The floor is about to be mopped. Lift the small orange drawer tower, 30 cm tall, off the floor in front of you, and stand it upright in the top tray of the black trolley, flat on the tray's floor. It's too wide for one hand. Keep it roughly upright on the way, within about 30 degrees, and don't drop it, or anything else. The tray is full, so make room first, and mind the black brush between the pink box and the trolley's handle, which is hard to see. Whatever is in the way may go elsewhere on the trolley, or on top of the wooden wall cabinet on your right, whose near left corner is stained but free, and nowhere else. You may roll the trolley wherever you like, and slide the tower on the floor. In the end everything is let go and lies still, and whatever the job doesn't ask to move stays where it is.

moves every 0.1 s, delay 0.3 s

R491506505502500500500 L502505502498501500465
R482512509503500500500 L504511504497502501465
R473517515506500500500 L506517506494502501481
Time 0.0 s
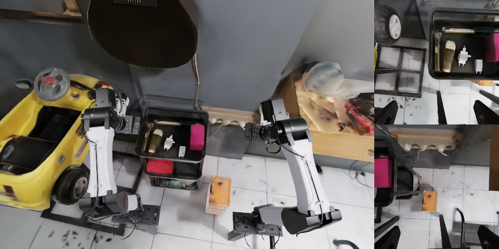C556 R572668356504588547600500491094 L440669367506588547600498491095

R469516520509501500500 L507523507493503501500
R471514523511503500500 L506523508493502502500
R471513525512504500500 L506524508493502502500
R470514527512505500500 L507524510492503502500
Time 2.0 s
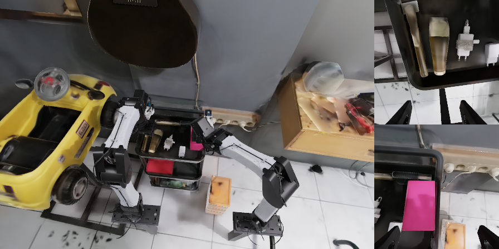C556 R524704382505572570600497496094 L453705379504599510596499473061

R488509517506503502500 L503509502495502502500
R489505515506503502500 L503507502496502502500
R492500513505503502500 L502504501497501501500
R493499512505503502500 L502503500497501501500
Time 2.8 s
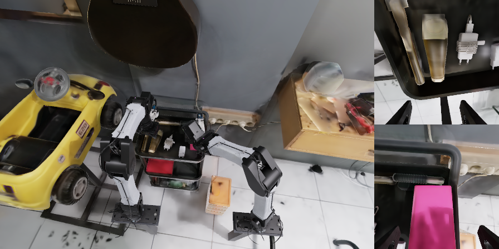C556 R516717389505569572600497496094 L456713381502600502596499471061

R494499512504502501500 L502503500497501501500
R496496511504502501500 L502502500497501501500
R496493509505502501500
R497491508504502501500
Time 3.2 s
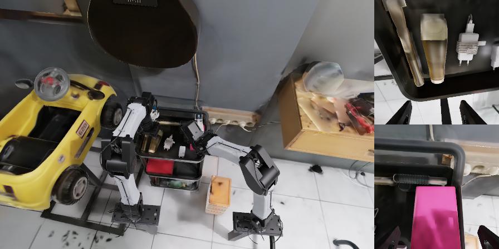C556 R515719390505569573600497496094 L456714381502600501596498470061

R498492508504502501500
R498492508504502501500
R498492508504502501500 L500500497
R498494507503502500500 L499500497
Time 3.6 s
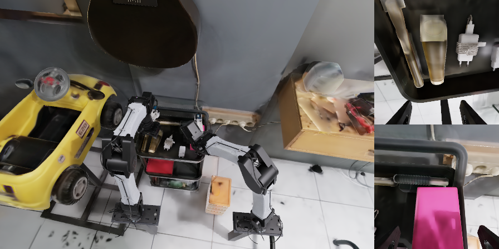C556 R515720391505568573600498496094 L456714382502600501595498470060

R500496504 L499500497
R501499502
hold
hold
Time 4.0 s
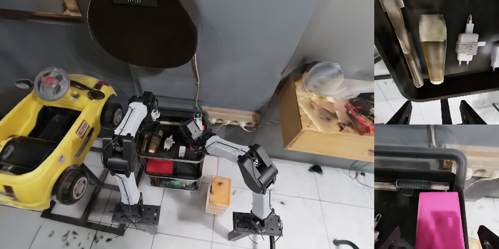C556 R514718393505566575600498494094 L456714382501600499595498470060

hold
hold
R498509499
R495517498500499500500
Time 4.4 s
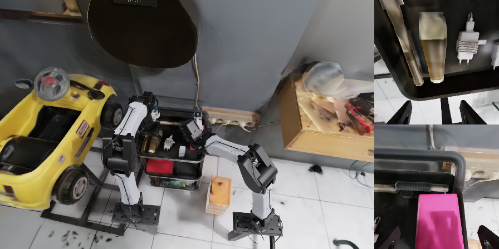C556 R514718393506566575600498494094 L456714381501600498595498470060

R495523498
R496526497
R497527495
R498525495
R493519495
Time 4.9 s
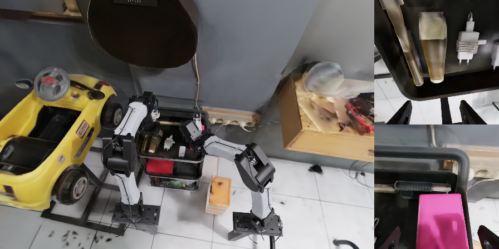C556 R514721394506565575600498494094 L456714381501600498595498470060

R488514496
R489509496
R489507497
R491503499
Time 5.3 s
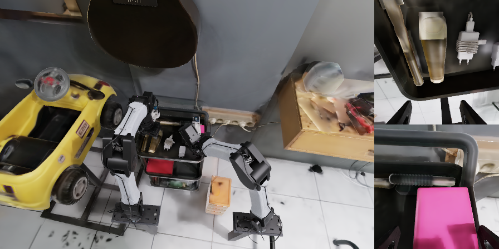C556 R512729393506566575600497494094 L456714381501600498595498470060

R489504500
R489504499
R488505498500498502500
R488506497500498503500
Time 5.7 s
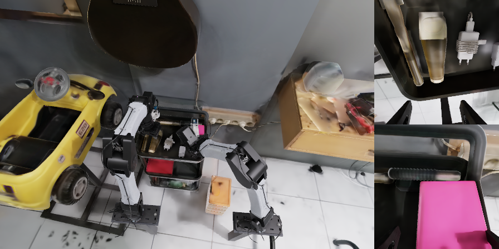C556 R511731393508566575600496493094 L456714381501600498595498470060

R486507497500497503500
R486507497499497503500
R487506496499497503500
R488503496499497503500
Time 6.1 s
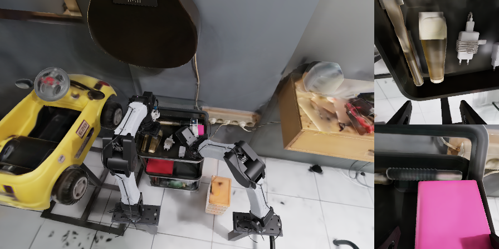C556 R511732394509565576600496492094 L456714381501600498595498470060

R489502496499497503500
R489502496499497502500
R489502496499497502500
R490502496499497502500
